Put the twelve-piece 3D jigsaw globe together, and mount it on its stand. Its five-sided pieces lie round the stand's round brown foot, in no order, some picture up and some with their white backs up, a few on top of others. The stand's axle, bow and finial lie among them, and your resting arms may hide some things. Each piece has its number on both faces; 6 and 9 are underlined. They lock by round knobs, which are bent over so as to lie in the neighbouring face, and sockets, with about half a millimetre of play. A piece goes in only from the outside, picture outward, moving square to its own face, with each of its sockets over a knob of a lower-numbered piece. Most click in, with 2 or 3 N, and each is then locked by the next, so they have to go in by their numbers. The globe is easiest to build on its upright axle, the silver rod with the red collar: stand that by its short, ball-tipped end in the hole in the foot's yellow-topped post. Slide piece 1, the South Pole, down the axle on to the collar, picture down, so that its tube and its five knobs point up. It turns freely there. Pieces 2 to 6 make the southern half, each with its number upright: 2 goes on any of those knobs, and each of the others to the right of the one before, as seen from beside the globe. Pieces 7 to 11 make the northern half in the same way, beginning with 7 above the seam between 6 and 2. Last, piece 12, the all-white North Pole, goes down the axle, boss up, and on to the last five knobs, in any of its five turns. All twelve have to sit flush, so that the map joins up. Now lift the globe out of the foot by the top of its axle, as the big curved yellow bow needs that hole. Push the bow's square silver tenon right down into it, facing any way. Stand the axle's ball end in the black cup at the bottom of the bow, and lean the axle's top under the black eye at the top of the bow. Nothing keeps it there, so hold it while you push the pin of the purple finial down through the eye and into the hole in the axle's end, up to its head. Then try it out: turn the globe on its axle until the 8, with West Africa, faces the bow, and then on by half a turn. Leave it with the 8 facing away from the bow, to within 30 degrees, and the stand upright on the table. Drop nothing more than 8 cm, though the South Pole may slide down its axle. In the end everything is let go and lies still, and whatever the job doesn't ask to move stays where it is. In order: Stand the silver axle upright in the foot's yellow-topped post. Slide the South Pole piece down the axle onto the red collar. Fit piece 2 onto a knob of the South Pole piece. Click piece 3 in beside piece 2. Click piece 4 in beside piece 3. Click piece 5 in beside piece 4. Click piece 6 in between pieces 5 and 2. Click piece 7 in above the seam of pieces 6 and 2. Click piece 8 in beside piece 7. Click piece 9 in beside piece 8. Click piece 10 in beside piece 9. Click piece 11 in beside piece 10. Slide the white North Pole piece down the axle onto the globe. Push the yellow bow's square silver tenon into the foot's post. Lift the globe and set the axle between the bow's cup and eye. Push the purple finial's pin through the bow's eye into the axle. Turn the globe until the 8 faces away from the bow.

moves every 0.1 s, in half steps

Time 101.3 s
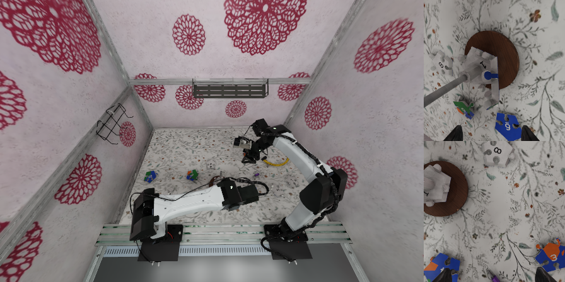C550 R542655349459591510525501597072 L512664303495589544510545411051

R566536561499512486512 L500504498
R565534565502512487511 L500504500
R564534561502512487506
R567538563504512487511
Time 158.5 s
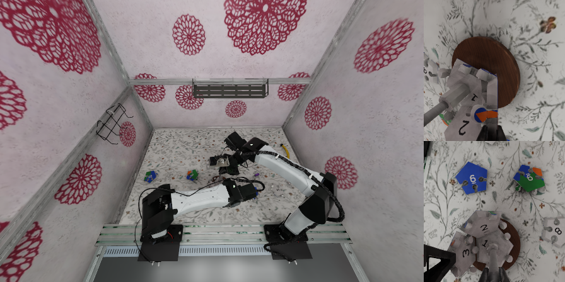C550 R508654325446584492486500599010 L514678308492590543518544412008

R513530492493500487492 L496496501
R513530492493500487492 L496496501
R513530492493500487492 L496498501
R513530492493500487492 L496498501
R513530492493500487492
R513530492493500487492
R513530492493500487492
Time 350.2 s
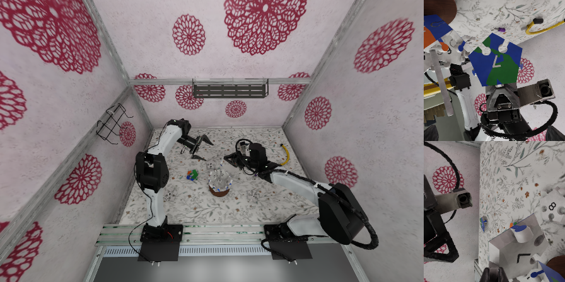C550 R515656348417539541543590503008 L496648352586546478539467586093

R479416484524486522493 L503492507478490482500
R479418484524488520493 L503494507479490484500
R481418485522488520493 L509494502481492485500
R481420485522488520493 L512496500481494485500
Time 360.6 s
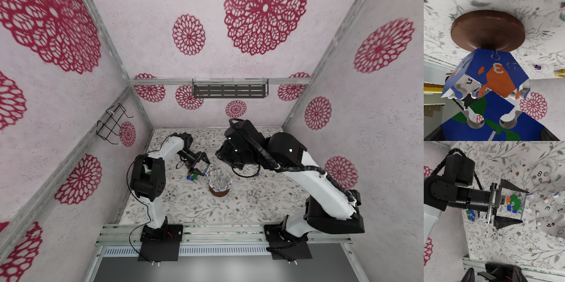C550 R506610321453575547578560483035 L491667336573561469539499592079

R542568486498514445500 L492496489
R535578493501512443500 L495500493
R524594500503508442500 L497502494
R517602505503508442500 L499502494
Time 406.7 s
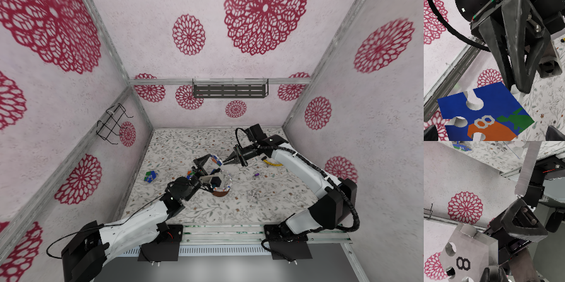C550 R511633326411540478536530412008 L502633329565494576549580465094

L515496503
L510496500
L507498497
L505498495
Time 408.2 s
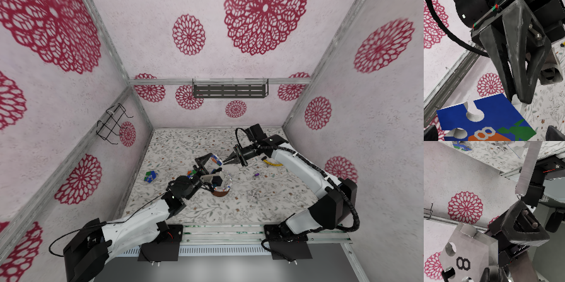C550 R511633326411540478536530412008 L504632329567492574549580464094

hold
hold
hold
hold
hold
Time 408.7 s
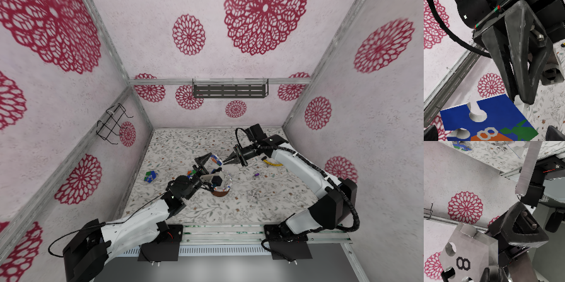C550 R511633326411540478536530412008 L504631329567492574549580465094

hold
hold
hold
hold
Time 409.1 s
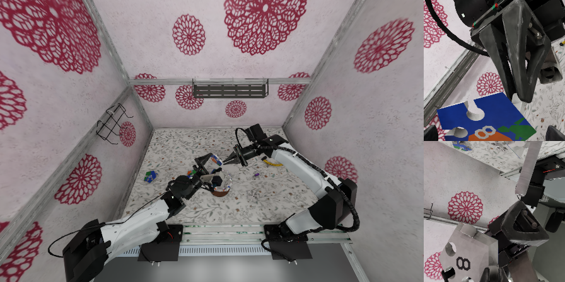C550 R511633326411540478536530412008 L504632329567493574548580464094

hold
hold
L500498500500500500460
L500498500500500500460
L500500500500500500460
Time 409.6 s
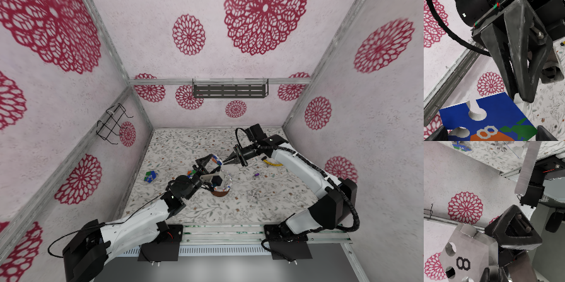C550 R511633326411540478536530412008 L504632329567493574548580464076

L502500500500500500460
L502500500500500500460
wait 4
R500500502502500500515
R500500502500500500515
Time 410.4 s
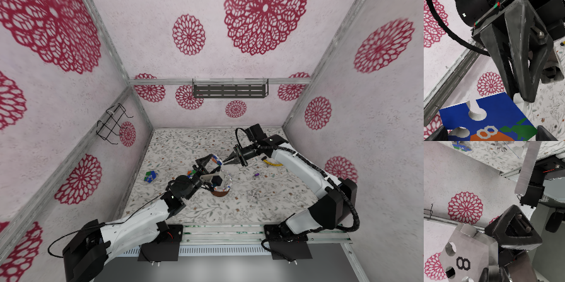C550 R511633326411540478536530412010 L504632329567493574548580464076

R500500502500500500512
hold
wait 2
R515494503
R527490505
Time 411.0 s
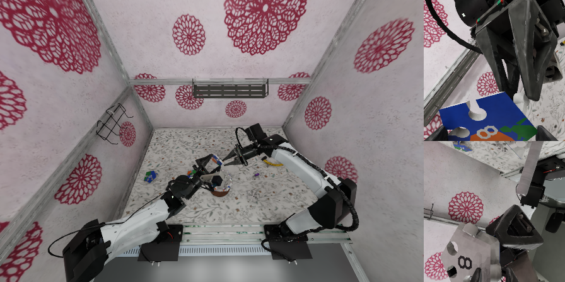C550 R512632327411540478535531412022 L504632329567493574548580464076

R540486507
R543484500
R542484494496496501500
R543484490494494501500
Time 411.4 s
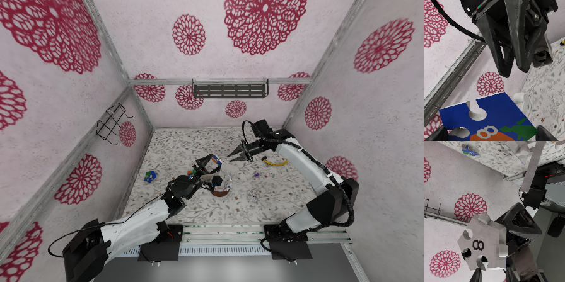C550 R518629330411542482534533412022 L504632329567493574548580464076

R530490484492494501500 L494496499486502492490
R515494481493494503500 L489492498471504487490
R499506472506486501500 L483488495460504481490
R491512471520480498500 L476490490453504476490
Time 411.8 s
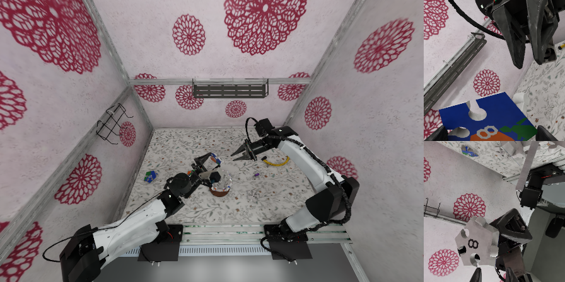C550 R521629330412543481536535413022 L502628329566496575554572457076

R489518472532476496500 L475504486447506477490
R489524474539474493500 L477518484443506480490
R492528477543476492500 L476524480441506480490
R494530481547476489500 L475526476441506480490
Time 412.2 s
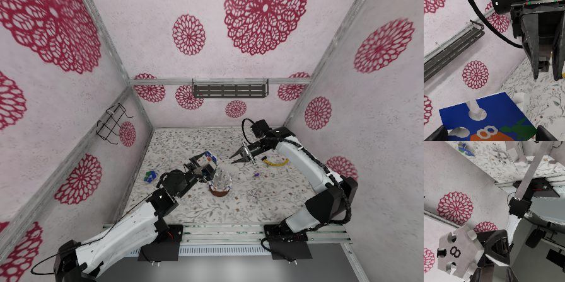C550 R519631328415548479546549426022 L498626328566505575562553442076

R496530480547474489505 L476530472441504479490
R496528480549474491505 L478534470443502478490
R498526480551472490500 L482540469443502476490
R498524480551472490500 L482544471443500476490
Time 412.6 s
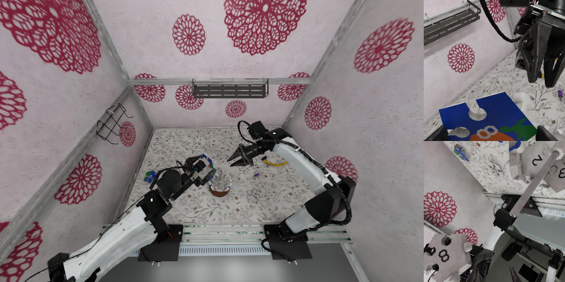C550 R518635327419555480555559441026 L494627324567514573567533433076

R500520480553472492500 L486546470444500474490
R501518482553472492500 L490546469444498474490
R501516484551470492500 L497550472446498473490
R501516486551470492500 L499554474446496473490
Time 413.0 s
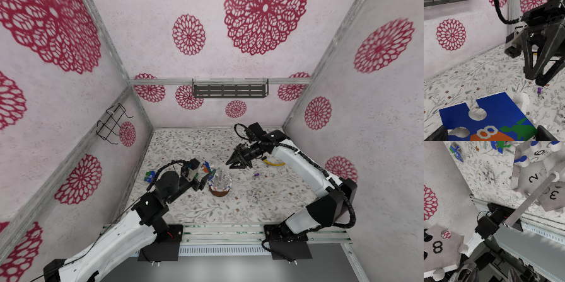C550 R517639326424563483565569467026 L492632321567524570572503431076

R501516486551470492506 L504562477448494473490
R501514486551470492506 L508572476448496473490
R502512487553468492500 L510584476446494473490
R502512489553468490500 L510592478447492475490
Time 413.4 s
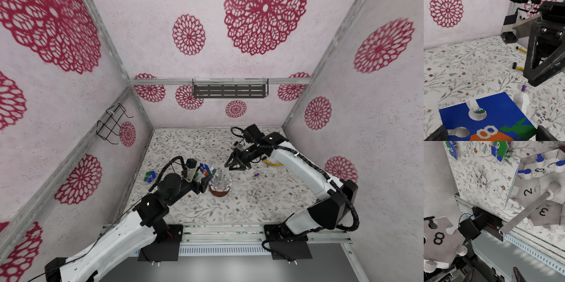C550 R516641325428568486570571489031 L492637319568528568573481435076

R502512489551468490500 L511590473446492473490
R502512489551468490500 L508586476449488475490
R504512491551466490500 L504582479450486473490
R504510491551466490500 L504576479450484473490
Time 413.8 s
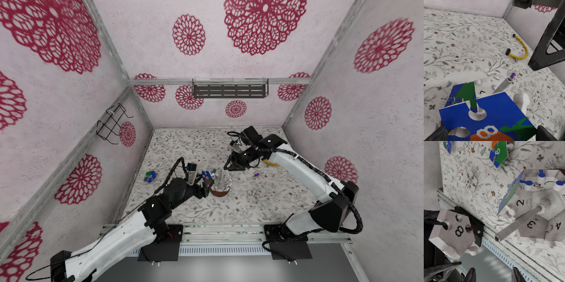C550 R515643324434575491572566518031 L494649315569537562572453448076

R505508493549466491505 L501574482452482474490
R503506493547468491505 L501568482457484476490
R505504495537474493500 L499554486468486480490
R505502495533478494500 L498548488472488483490
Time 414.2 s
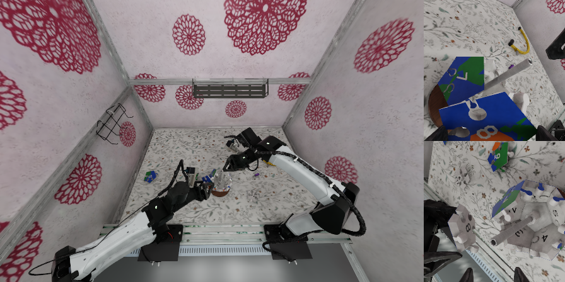C550 R515645324438578496571558540036 L495657312569542558569437465076

R505500495529482494500 L498540488477488486490
R504500491526484495500 L498538490479490488490
R502498491524486496500 L498540488482492491490
R504498491522486496500 L496538491484492493490
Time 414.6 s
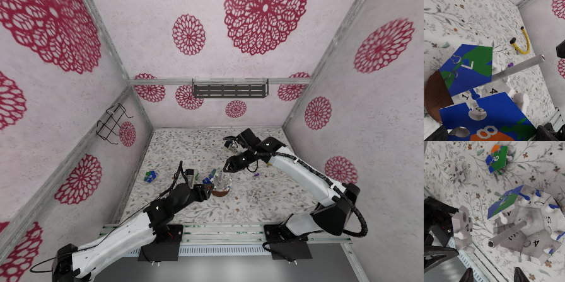C550 R515645324440580499569552551036 L495660311569544557566429474076

R505496493518490499500 L496534491487494496490
R504498491526482495500 L497528494491496498490
R502500491533476494500 L495522497
R500500492541470490500 L495522497
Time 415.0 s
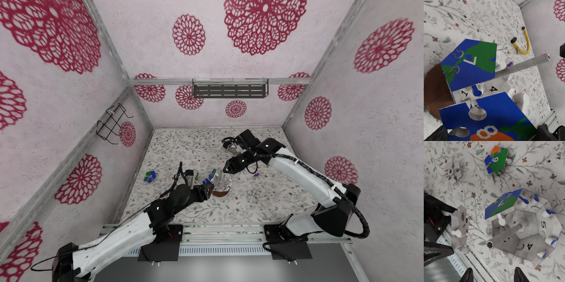C550 R515646324442582502565545561036 L495661311569544557564427478076

R501500494545468490500 L495522497
R504498497547466489500 L495522497
R504498499547466489500 L495518497
R504496499546466487500 L498508498
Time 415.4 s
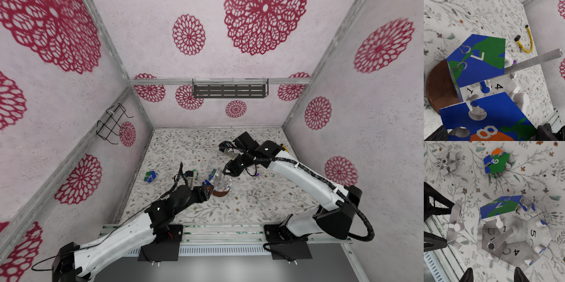C550 R514647324446584508556528578036 L494664311569546557565427480076

R504496499548464487500
R504494499548464487500
R504494499546466485500
R504492501535476489500
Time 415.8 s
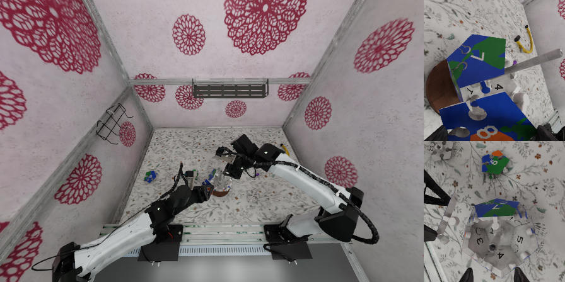C550 R514647324450585515542509590036 L494664311569545557565427479076

R504492501524486496500
R506492501516494499500
R506492499512496500500
R506492497508498500500
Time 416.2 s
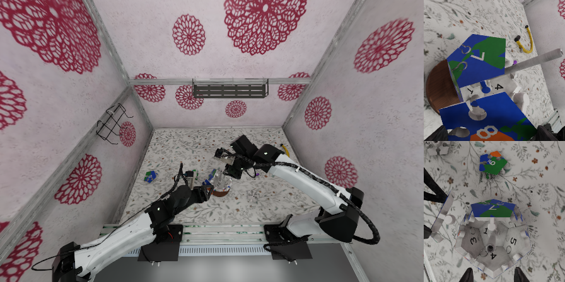C550 R514647324451585518538503592036 L494664311569545557565427479076

R503492495508498500500
R503494495507500503500
R501496496
hold
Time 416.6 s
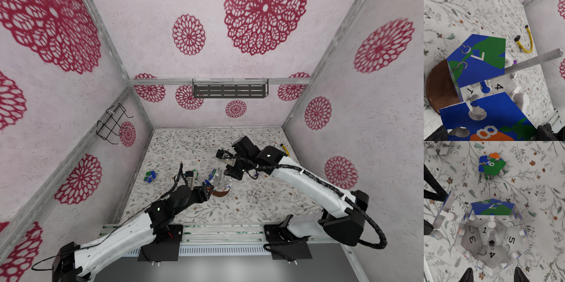C550 R515646324450584520538500593036 L494664311569545557565427479076

hold
hold
hold
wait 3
R490516502
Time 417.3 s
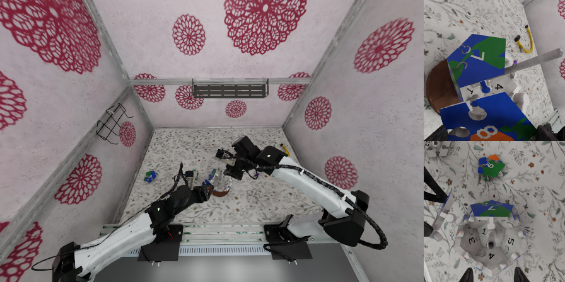C550 R514646324450584521538499593036 L494664311569545557565427479076

R483528505498500498500
R479536506
R481530510
R484528511
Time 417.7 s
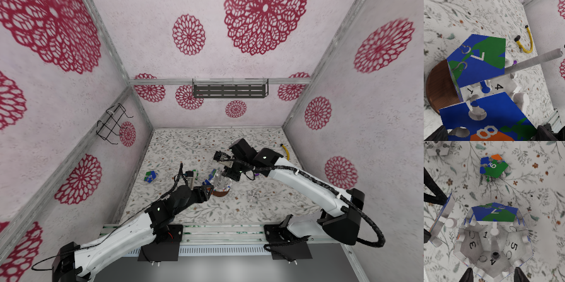C550 R512649324450584520536499593036 L494664311569545557565427479076

R484526511
R485526509
R485528509495502497500
R485528509495502497500
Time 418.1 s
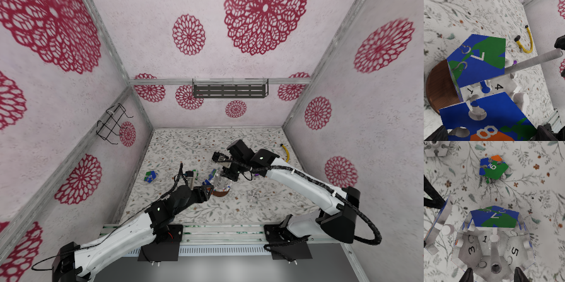C550 R510651324450584520536499593036 L494664311569545557565427479076

R485528509
R487524507
R491518506
R495516505
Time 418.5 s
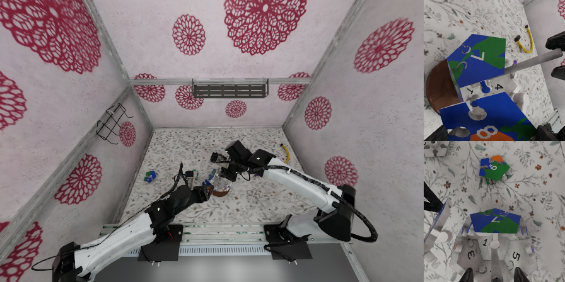C550 R509653325450584520536499593036 L494664311569545557565427479076

R497514505
R497514505
R499514504
R499514504
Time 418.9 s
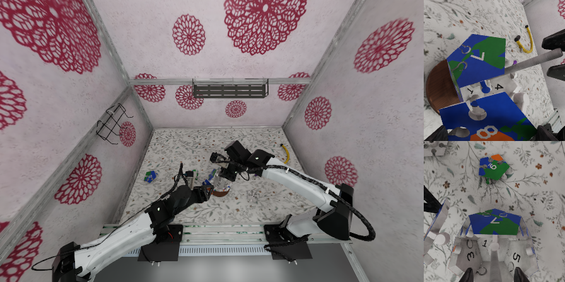C550 R508654325450585520537500593036 L494664311569545557565427479076

R498508502
hold
hold
hold
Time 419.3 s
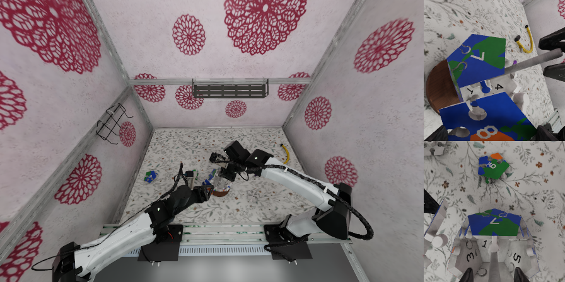C550 R508655325451585519537500593036 L494664311569545557565427479076

R502500500500500500464
R502500500500500500464
R502500500500500500486
R500500500500500500492
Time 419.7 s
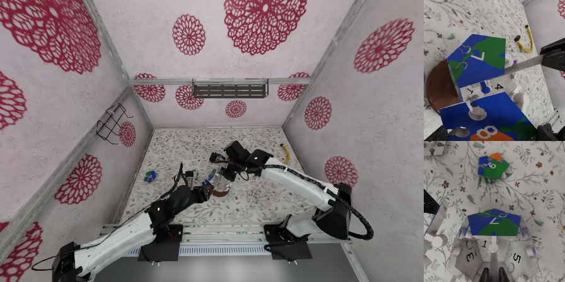C550 R508655326451585519537500593009 L494664311569545557565427479076

R502500500500500500492
R502500500500500500492
R502500500498508500492
R502500500498518500492
R502500500500526500492
R502500498500530500492
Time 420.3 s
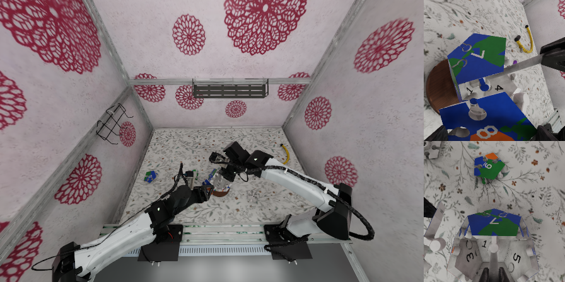C550 R508655326452585522542501591009 L494664311569545557565427479076

R507510495497524496492
R511516494495516495492
R515522491493508493492
R514522489492504491492
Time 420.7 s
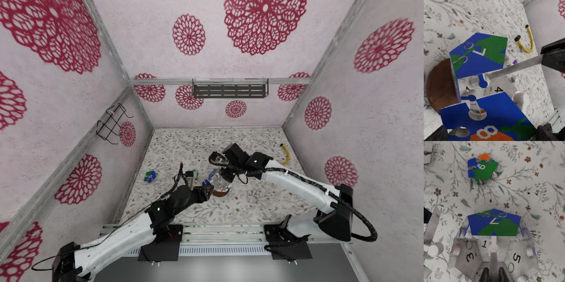C550 R508655326454585526550501586009 L494664311569546557565427479076

R515526485490502490492
R519532482490502488492
R521536482487502486492
R525542479487502484492
R526544477486502482492
R526544477486502482492
R524542477486502482492
R527544479485502483492
R527544479485502483492
R526544477485502483492
R526544477485502483492
R527544479485502483492
R526544477485502483492
R526544477485502483492 L507506507
R526544477485502483492 L513510514500502498490
R526544477485502483492 L518510519
R526544477485502483492 L519504517503502493490
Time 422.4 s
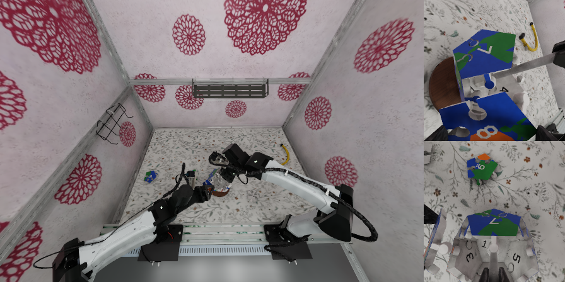C550 R508655326454585527551500586009 L495667312567548556567429481076

R526542477485502483492 L521494516504502491490
R526544477485502483492 L521488514504502489490
R526542477485502483492 L521486516504502489490
R526544477485502483492 L517486513504502489490
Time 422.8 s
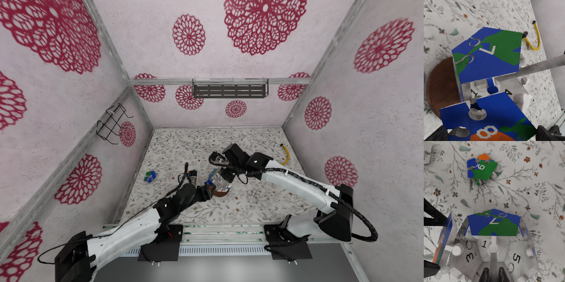C550 R508655326454585527551500586009 L497670313567549555567429481076

R526542477485502483492 L517486513504502489490
R524542477485502483492 L516488511504502491490
R526544477485502483492 L514488510502502491490
R526542477485502483492 L510488508503502493490
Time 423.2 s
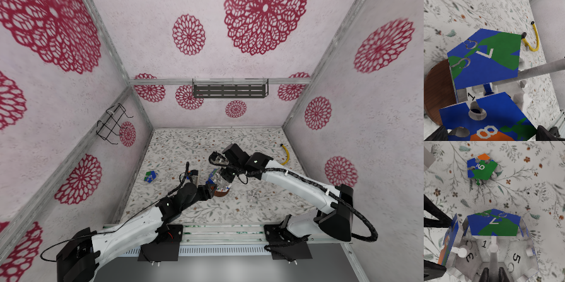C550 R508655326454585527551500586009 L499670314568548555567428480076

R526544477485502483492 L507486507503502493490
R526544477485502483492 L507486505503502493490
R526542477485502483492 L507486505503502493490
R526542477485502483492 L507488505503502493490
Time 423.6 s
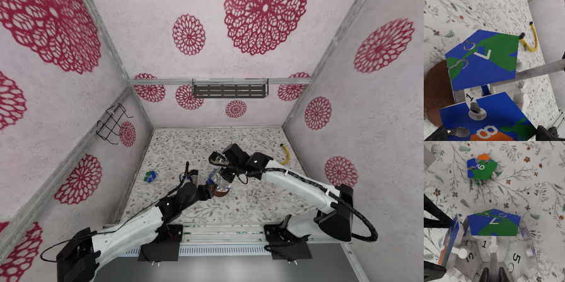C550 R508655326454585527551500586009 L499669314569547555566427480076

R526544477485502483492 L505488505503500493490
R526544477485502483492 L505492503
R526544477485502483492 L502496502
R526542477485502483492
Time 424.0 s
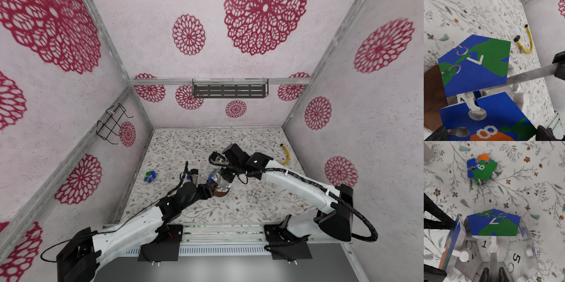C550 R508655326454585527551500586009 L500668315570544556564426479076

R526542477485502483492
R526544477485502483492 L498504498
R526544477485502483492 L498504498
R526544477485502483492
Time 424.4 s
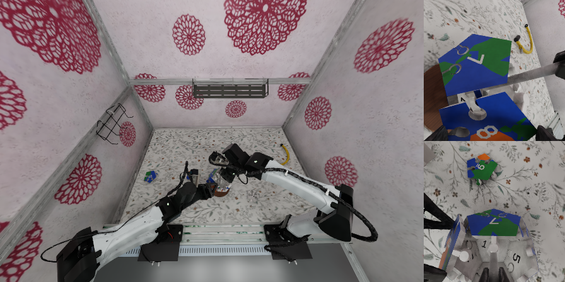C550 R508655326454585527551500586009 L500668315570544556564426479076

R526544477485502483492
R526542477485502483492
R526544477485502483492 L500496498500502500490
R526544477485502483492 L498494498
R526542477485502483492 L498494498
R526544477485502483492 L498496498
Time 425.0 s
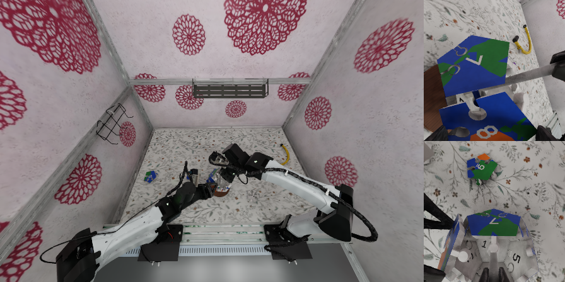C550 R508655326454585527551500586009 L499667315571543556563425478076

R526544477485502483492 L500500500
R526544477485502483492
R526544477485502483492
R526544477485502483492
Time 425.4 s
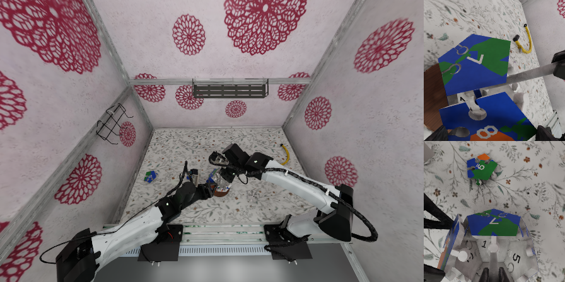C550 R508655326454585527551500586009 L499668315571544555563426479076

R526542477485502483492
R526544477485502483492 L502496502
R526544477485500483492 L503494504
R526544477485502483492 L505494503
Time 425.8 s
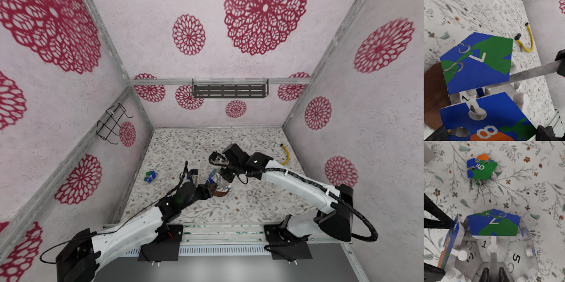C550 R508655326454585527551500586009 L499668315570545555564426479076

R526542477485502483492 L505494503
R526542477485502483492 L504492501
R526542477485502483492 L502490502
R526544477485502483492 L502492502
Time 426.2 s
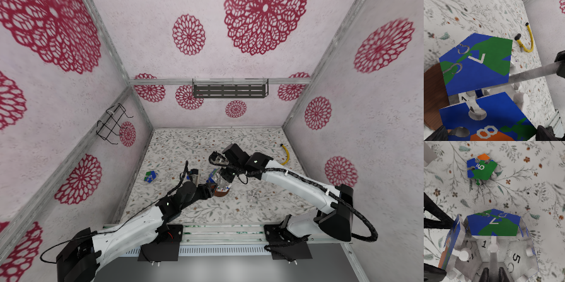C550 R508655326454585527551500586009 L499668315570545555564426478076

R524544477485500483492 L502494500
R526542477485502483492
R526542477485502483492
R526544477485502483492
R526542477485502483492
R526542477485502483492
R526544477485502483492 L502496500
R524542477485500483492 L504496499502502502490
R526542477485502483492 L504496499
